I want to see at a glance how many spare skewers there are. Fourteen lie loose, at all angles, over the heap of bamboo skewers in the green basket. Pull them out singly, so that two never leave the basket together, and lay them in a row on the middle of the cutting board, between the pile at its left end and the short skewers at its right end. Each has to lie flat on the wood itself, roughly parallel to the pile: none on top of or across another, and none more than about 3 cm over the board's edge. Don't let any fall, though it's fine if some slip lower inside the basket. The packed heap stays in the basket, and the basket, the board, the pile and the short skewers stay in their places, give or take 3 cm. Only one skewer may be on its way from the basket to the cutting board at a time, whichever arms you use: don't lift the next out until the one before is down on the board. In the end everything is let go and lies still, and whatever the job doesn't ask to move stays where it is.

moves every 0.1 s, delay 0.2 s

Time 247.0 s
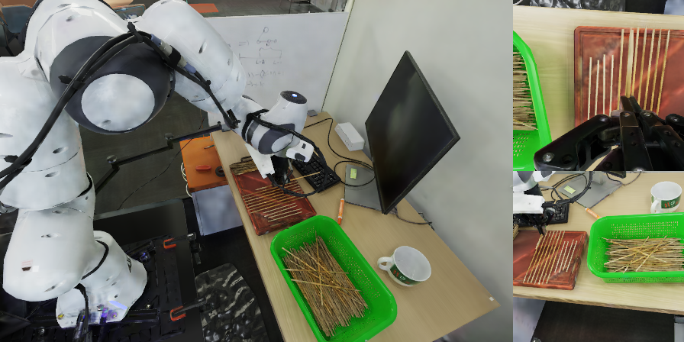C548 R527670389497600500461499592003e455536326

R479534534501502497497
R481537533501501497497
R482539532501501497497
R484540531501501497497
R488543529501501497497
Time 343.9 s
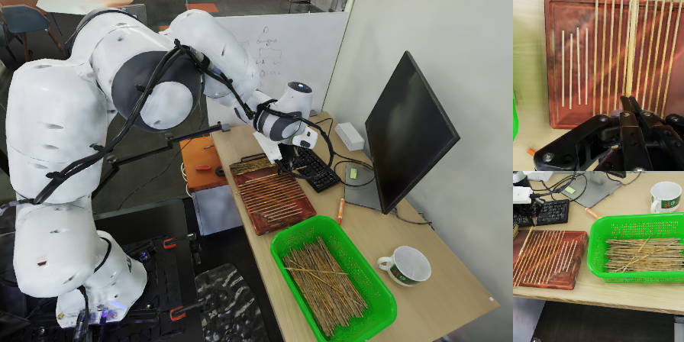C548 R533672405497600499460499592003e461543337

R503526540501502497497
R503529540501502497497
R503532540501502497497
R502536543501502497497
R504531537501502497497
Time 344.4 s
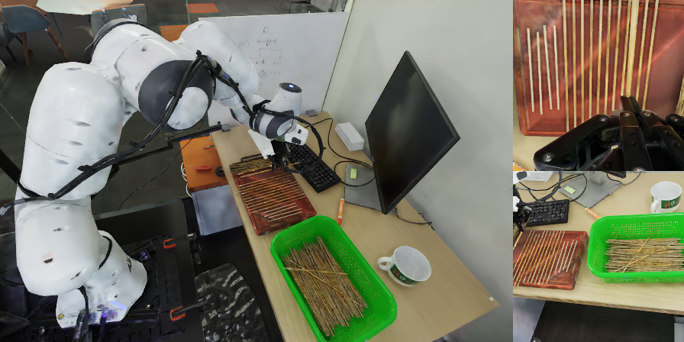C548 R528680418496600499460499592003e464549344

R505536535500503497497
R506540533500503496497
R507543533501503496497
R507539529501502496497
R509538523501502497497
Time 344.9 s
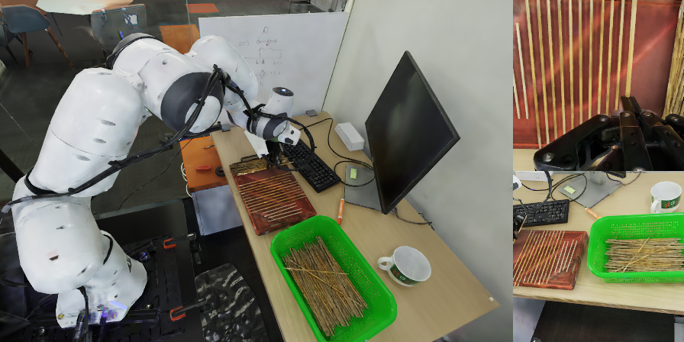C548 R525689427496600499460499592003e466556350

R511535518501502497497
R512532515501503496497
R512529513501503496497
R511526513501502496497
R510522513501502496497
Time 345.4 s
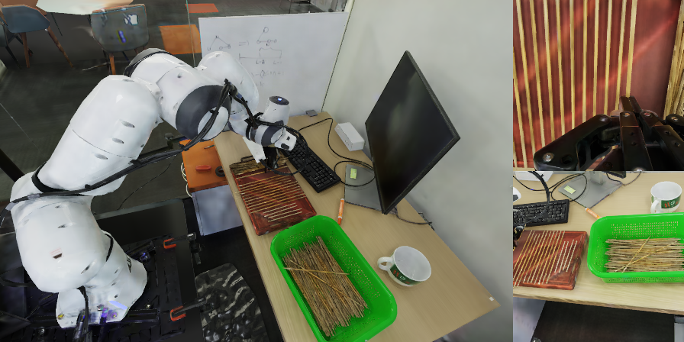C548 R523700432496600499460500592003e469565356

R510519513502502497497
R509518512502502497497
R509518511502502497497
R509518511501502497497
R509516511501502497497
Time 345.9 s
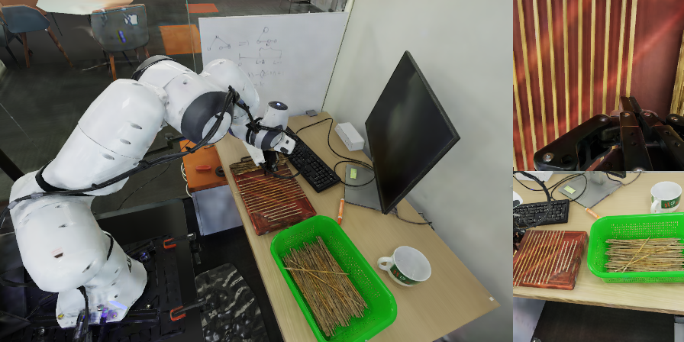C548 R524706433497600499460500592003e470569358

R509513511501502496497
R509511510501502496497
R508509509501502496497
R508509509501502497497
R509508509502503497497
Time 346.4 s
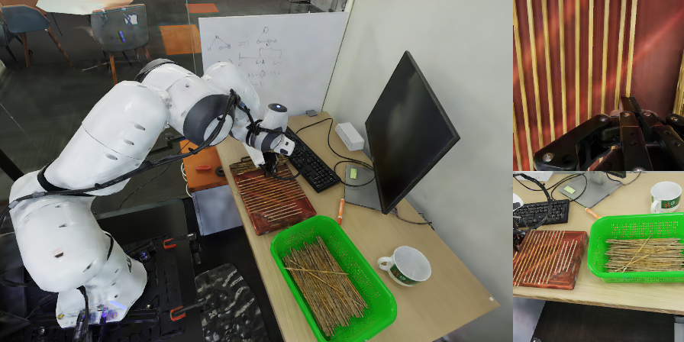C548 R524708434497600499460500592003e470571359

R507508508502502498497
R504507506
R502504503
R501501502
R500498501
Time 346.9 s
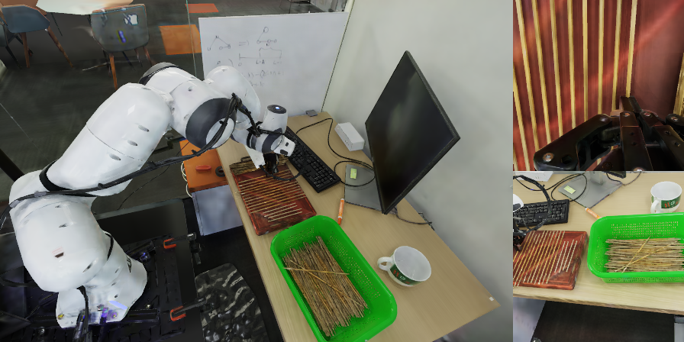C548 R526710436499600500462500592003e471573360

R499497500
R498497499
R498498498
R498498498
R499498497
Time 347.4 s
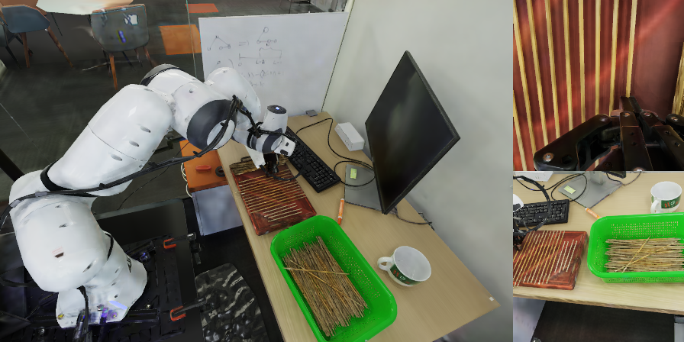C548 R526711437500600500462500592003e471574360

R499499497
R498499497
R498499498
R497499498
R497499498
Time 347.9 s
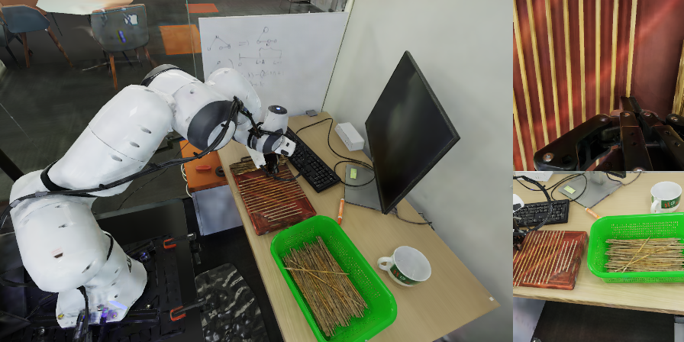C548 R526711437499600501462499593003e472574360

R498499497
R498499497
R499498498
R500498498
R500497499
R500498499
hold
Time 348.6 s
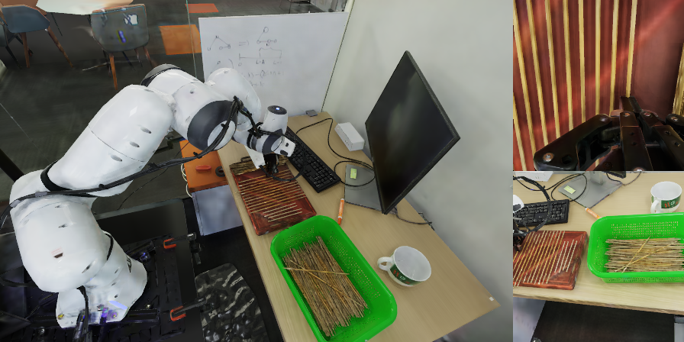C548 R526711436499600501462499593003e472574360

hold
hold
hold
hold
R501500500499500500514
R501500500499500500506
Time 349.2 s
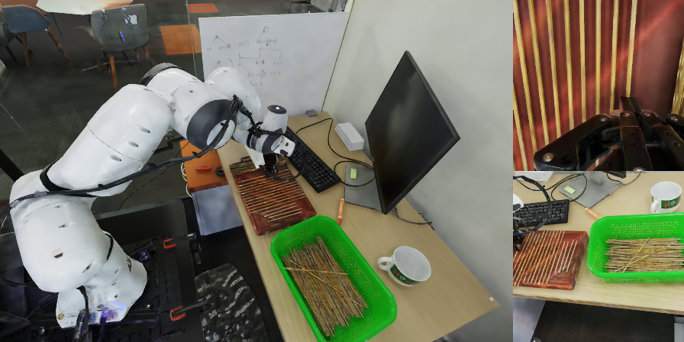C548 R525711436499600501462499593003e472573359

R501500500499500500506
hold
hold
hold
hold
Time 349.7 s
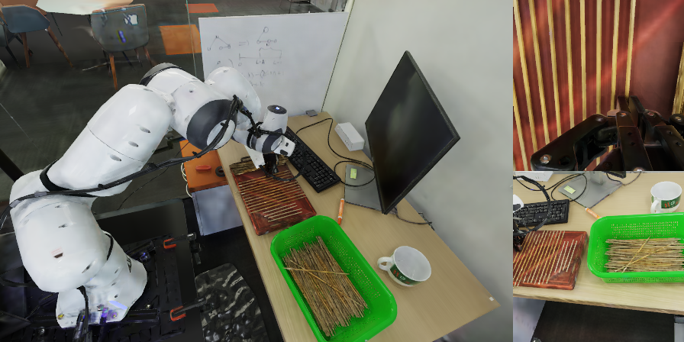C548 R525711436499600500462499593008e472573359

hold
hold
hold
hold
hold
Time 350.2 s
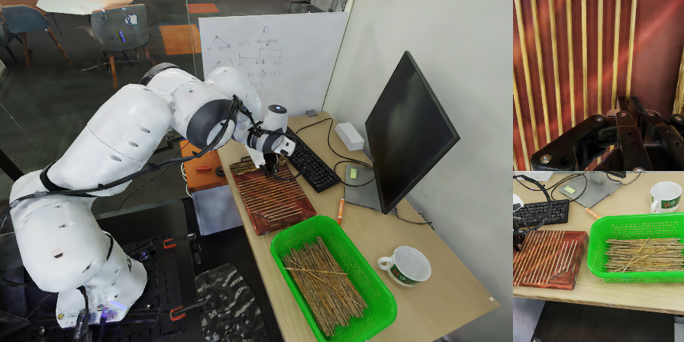C548 R526710436499600500462500593008e471573359

hold
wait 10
R501479498
R502456496500501501500
R507444478500503503516
R511437460500505505516
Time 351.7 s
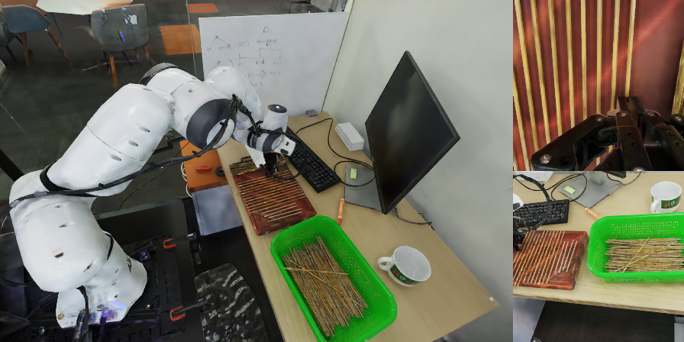C548 R526710436499600500462500592008e471573360

R511447448500505506513
R508459443500504506500
R503469444500503507500
R494480461501502506500
R493481464501502506500
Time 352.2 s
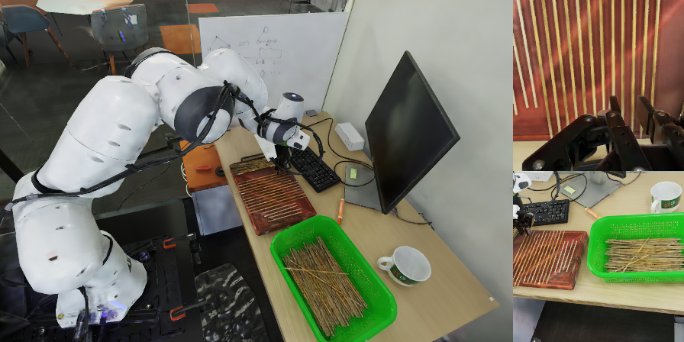C548 R535692424497600497467501594025e471562352

R494480464501502505500
R497477459501502506500
R496479466502502505500
R498478463502502505500
R498477462502502505500
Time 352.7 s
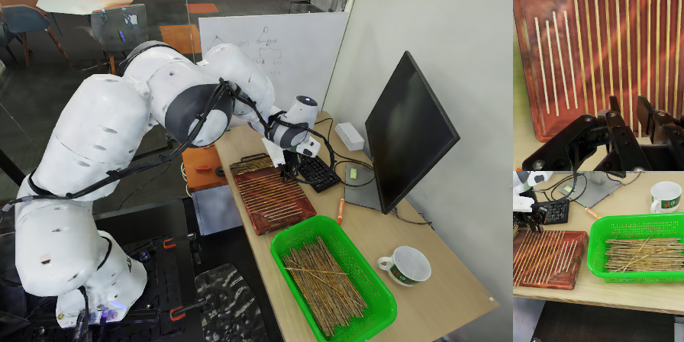C548 R539688411492600496470501596025e472557345

R500476458501503505500
R497480467501502504500
R498481464501502504500
R499482462501502504500
R501482456501503505500
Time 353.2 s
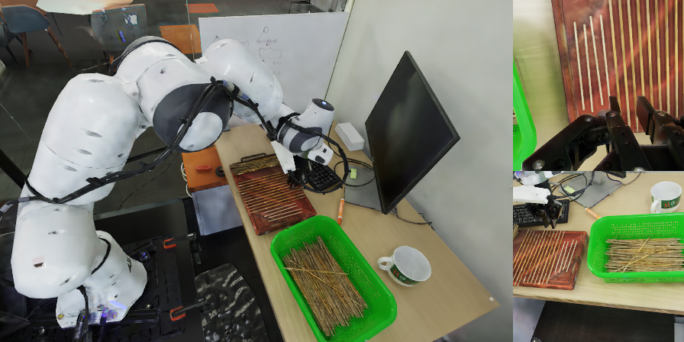C548 R544682400489599496474501596025e472553339

R499485464502502504500
R500488462502502504500
R501491460501503504500
R502492455501503505500
R500493465501502504500
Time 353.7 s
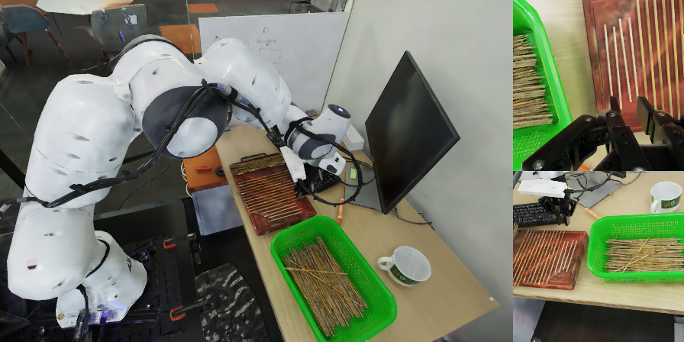C548 R549678386484599496477500597025e472551333

R501496465502502504500
R503499464502503504500
R505501460502503504500
R503501469502502504500
R505505468502503504500
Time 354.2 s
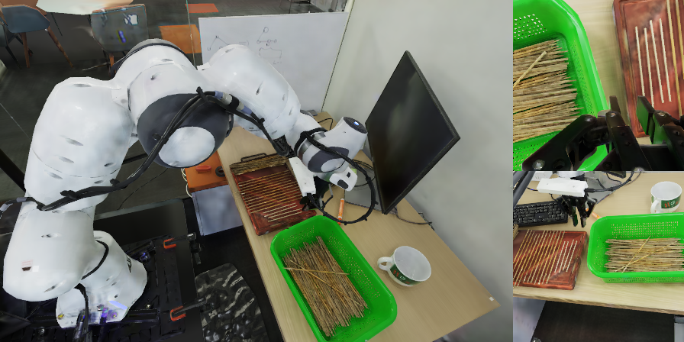C548 R552678374481598495480501598025e474551329

R507510468502503504500
R510514464502503504500
R509512473502502504500
R511513471502503504500
R512513470502503504500
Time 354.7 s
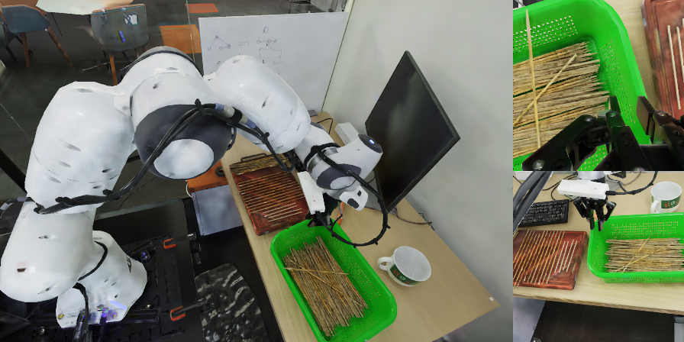C548 R556681358477597495484501599025e477552325

R514515465502504505500
R511512474502503504500
R512514472502503504500
R513515471502503504500
R513515469502503504500
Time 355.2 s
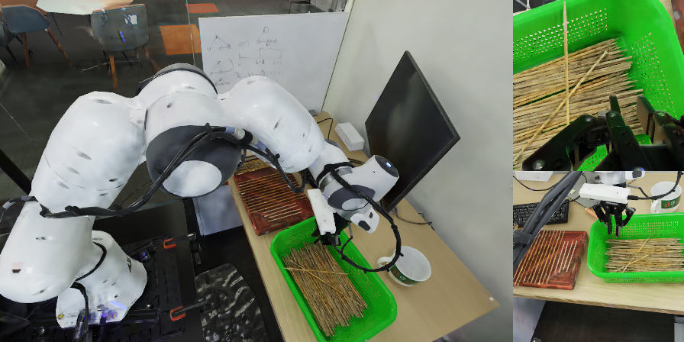C548 R561686346473596495487502599025e481557322

R512513474503503503500
R509515478503502503500
R506516484503502502500
R504516488503501502500
R503514490503501502500
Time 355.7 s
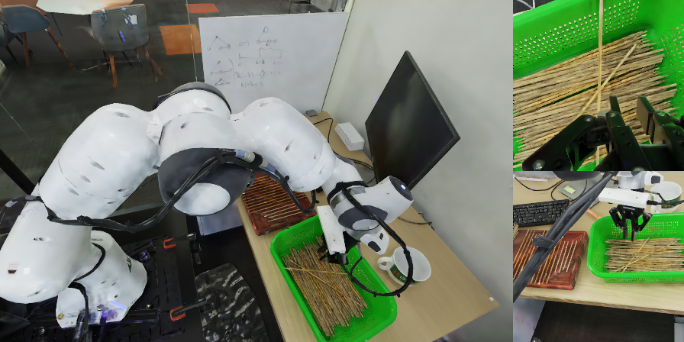C548 R565691335470595495490502599025e485562319

R503512492503501501500
R503509493503501501500
R503508493503501501500
R503507494503502501500
R502508494503502501500
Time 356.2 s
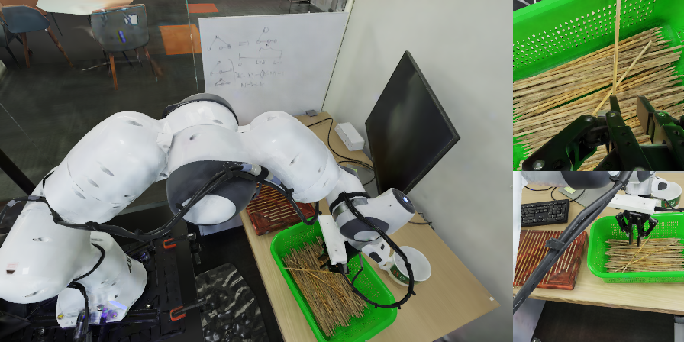C548 R566695330468595495491502600025e488565318

R502507494503501501500
R501505496
R501503498
hold
hold
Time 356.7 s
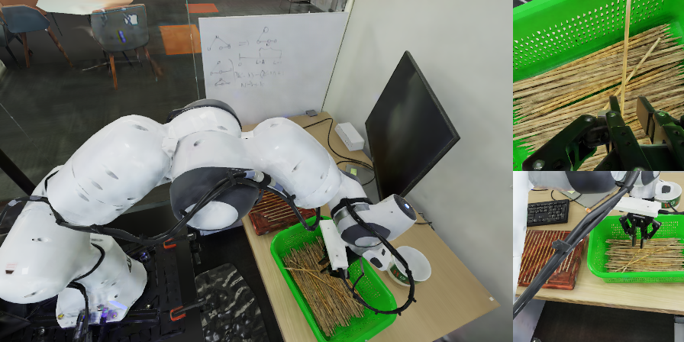C548 R566698328467594495491502600025e489567317

hold
hold
hold
hold
hold
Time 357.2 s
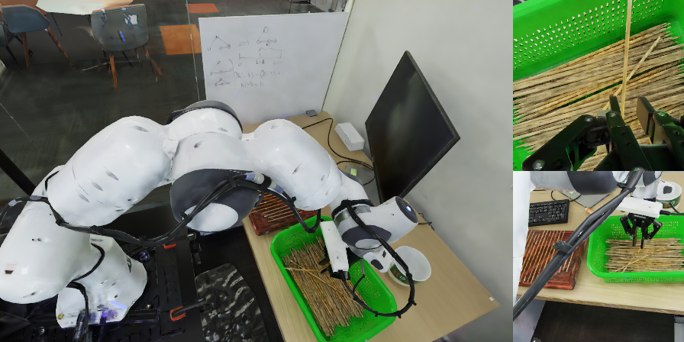C548 R567698328467594497491500600025e489567316

R500500503
R500500502
hold
hold
hold
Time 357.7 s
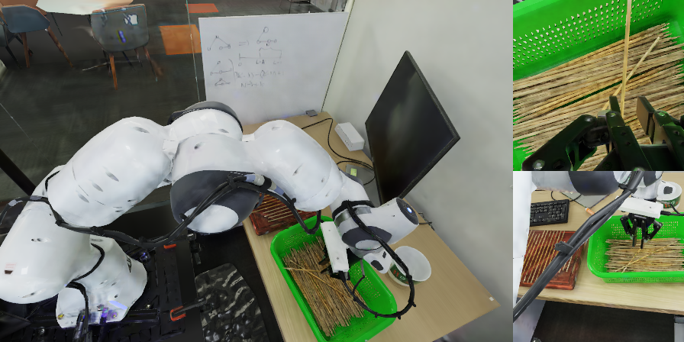C548 R567698328467594498491499600025e489568316

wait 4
R498505500
R497509500
R496512500
R496512500
R497512500
R499511500
R500511500
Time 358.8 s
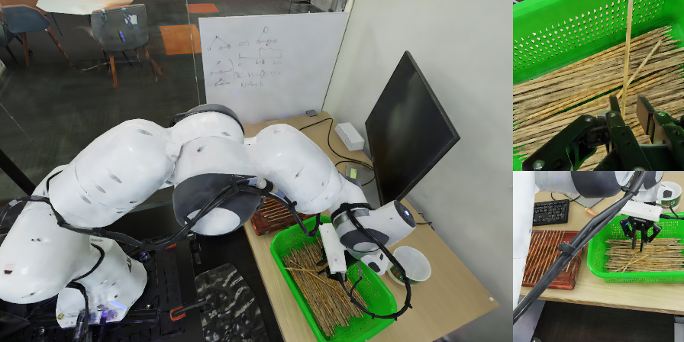C548 R565700328465594498492499600025e490569316

R501510500500501497500
R501509500500501497500
R501507500500501497500
R502505500500501497500
R502504500500501497500
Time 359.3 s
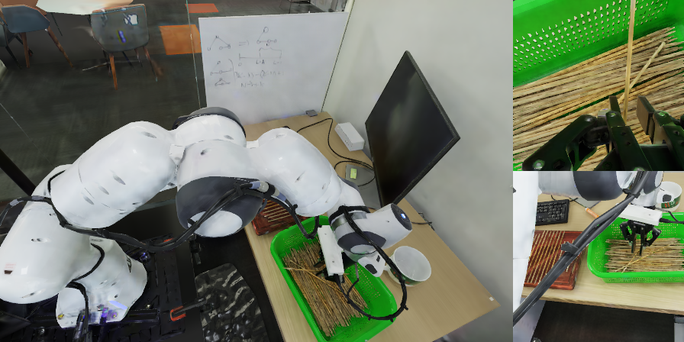C548 R564703328465593498492499600024e491570316

R502503500500501497500
R502503500500501497500
R502503500500501497500
R501503500
R499502500
R498500500
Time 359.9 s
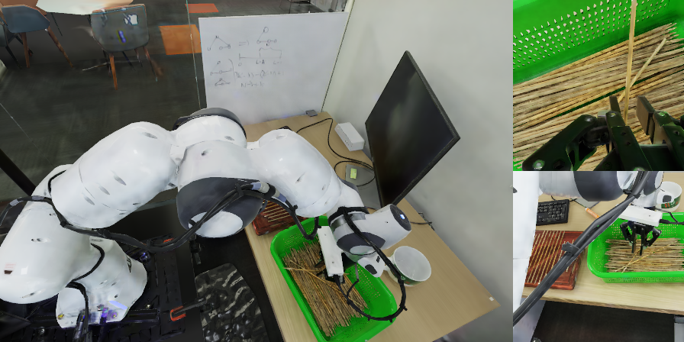C548 R565704328466594498492499600024e491570316

R498499499
R498498499
R499497499
R499497499
R499496500
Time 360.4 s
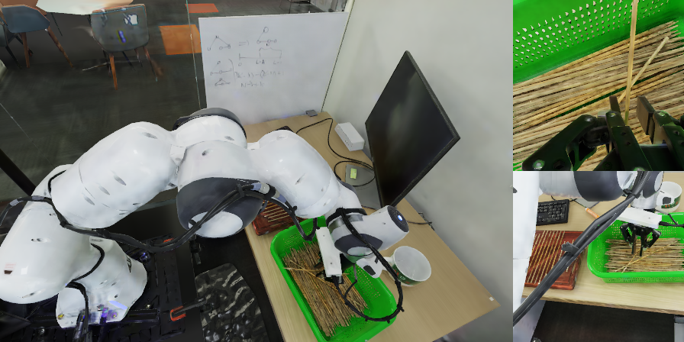C548 R564705328467594498492499600024e491570316

R499496500
R499497500
R499498500
hold
hold
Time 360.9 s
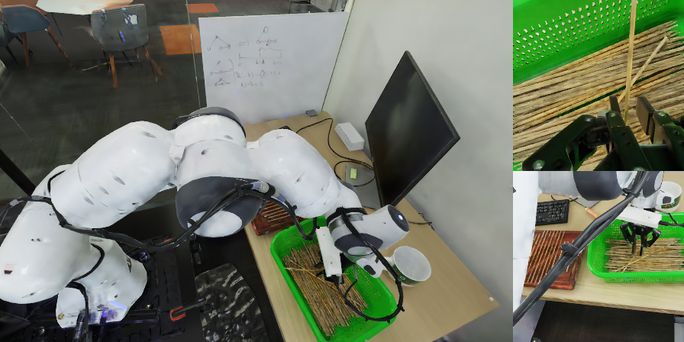C548 R565705328467594498493499600024e490570316

hold
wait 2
R500500500500500500476
R500500500500500500476
R500500500500500500478
R500500500500500500488
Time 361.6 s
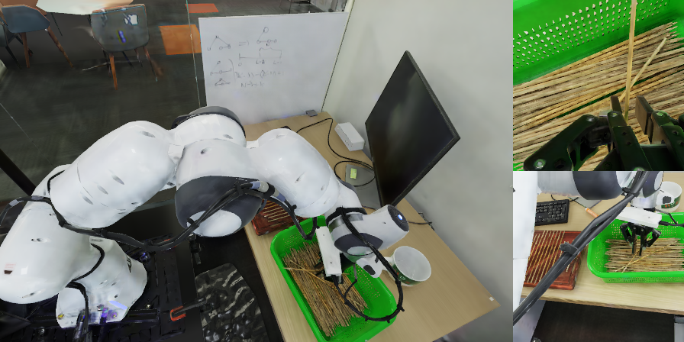C548 R564704328467594498493499600017e490570316

hold
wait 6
R486494499
R473488498
R463483497
R469465499500498499497
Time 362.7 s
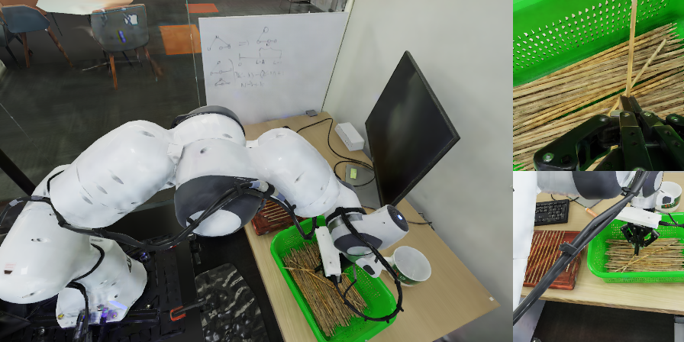C548 R564704328467594498493499600003e490569316

R479448501500497497497
R491436511501494493497
R497431519502491490497
R498431525502488489497
R499434528503486488497
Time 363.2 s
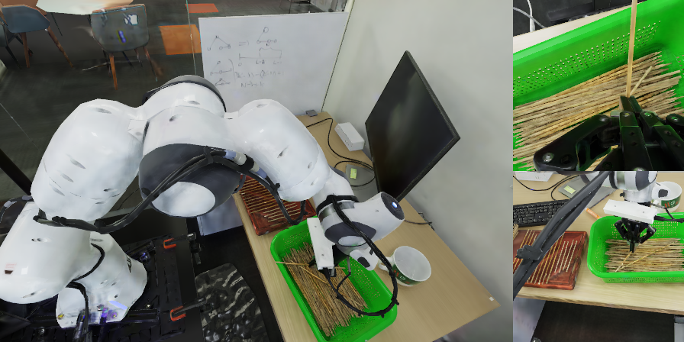C548 R557693328469595498492499600003e483557315

R499437528502485488497
R500439526502485488497
R502440524502485488497
R503440523501485487497
R504440523501485487497
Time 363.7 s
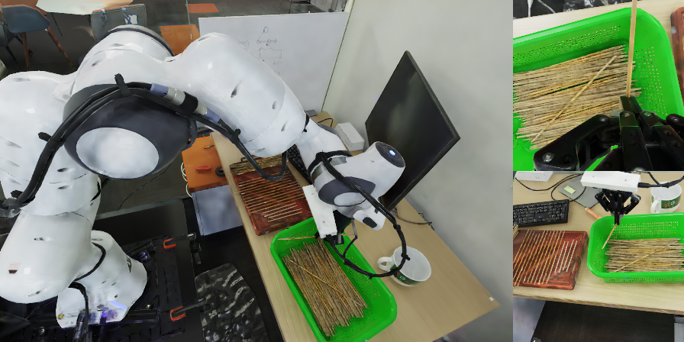C548 R557667340482598499481497598003e468542317

R505440523501485487497
R504458515500488490497
R503477506499491493497
R502493499498493496497
R504502496498494498497
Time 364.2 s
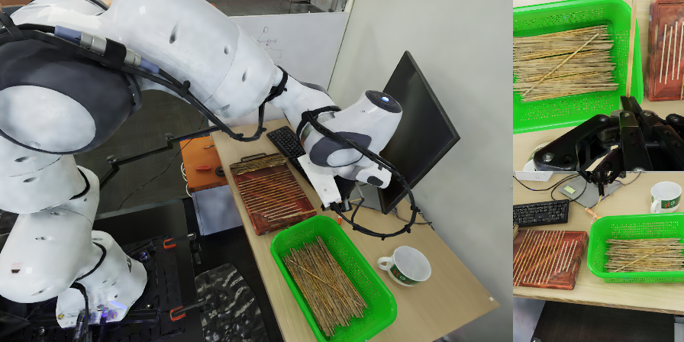C548 R558644350497600502467497594003e454533316

R505504496498495498497
R506503497498495498497
R506502498498496498497
R505501499
R504501500
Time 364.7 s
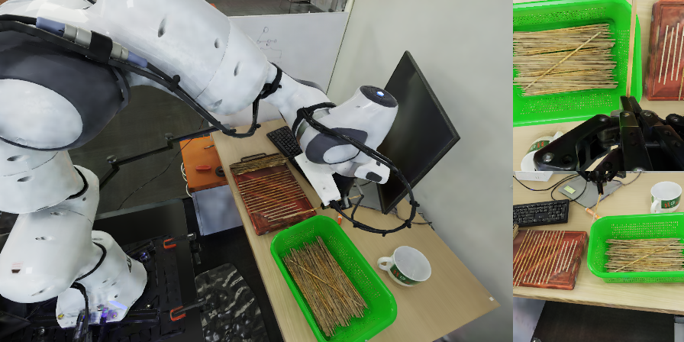C548 R558643350499600501464498593003e452532316

R503501500
R502502500
R502501500
R502501500
hold
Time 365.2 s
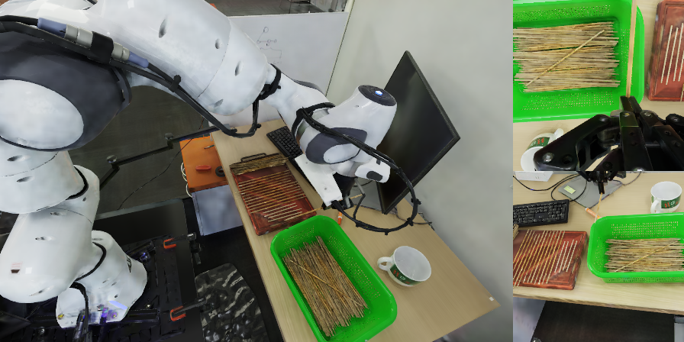C548 R558643350500600500462500592003e452532316

R502499501
R502499501
R502499501
hold
hold
hold
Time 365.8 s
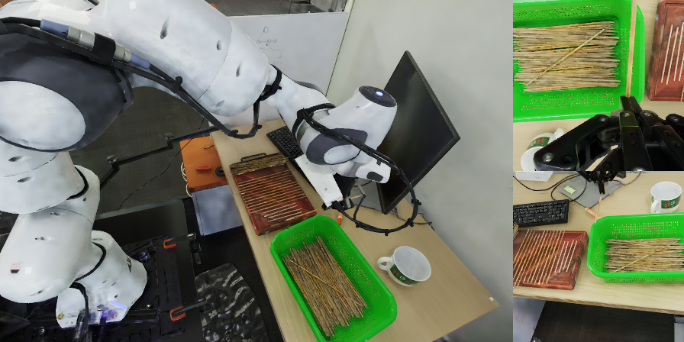C548 R559643350500600500462500592003e452532316

hold
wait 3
R493506512
R488513525
R483518535
R480523542
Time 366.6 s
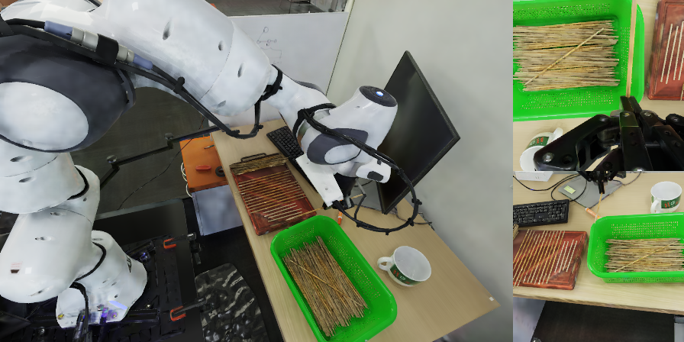C548 R559644351500600501461499592003e453533316

R479524543
R479524541
R479524539
R480523538499503499497
R480523538499503499497
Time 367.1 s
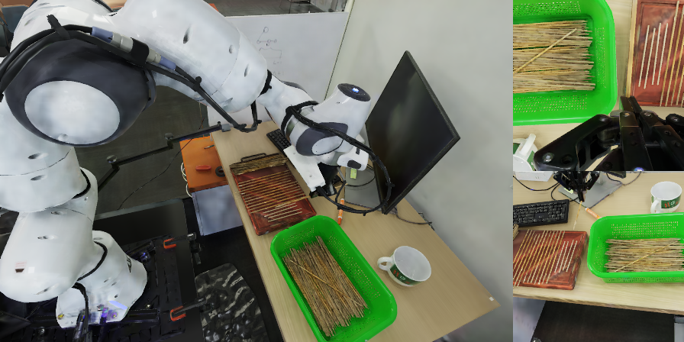C548 R553650365498600501460499592003e455534320

R480523539500503499497
R480524539500503499497
R480524539
R480524539499503498497
R480523539499502498497
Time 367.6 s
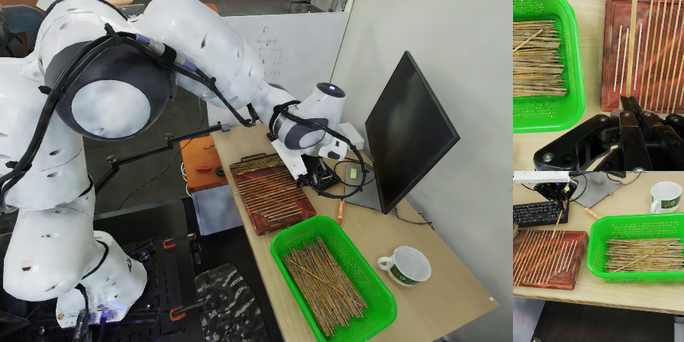C548 R545659382498600501460498592003e457537325

R481523540
R482522540
R483522541500503499497
R485522541500503499497
R485523542500503499497
